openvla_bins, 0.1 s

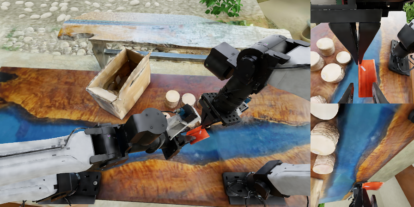R 148 67 449, -31 67 67, 36 74 -57, 1. L 99 91 439, 85 3 52, 33 74 -58, 30. Camera 580, 1 -46 -89

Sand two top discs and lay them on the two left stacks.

128 128 128 128 128 128 0 128 128 128 128 129 128 80
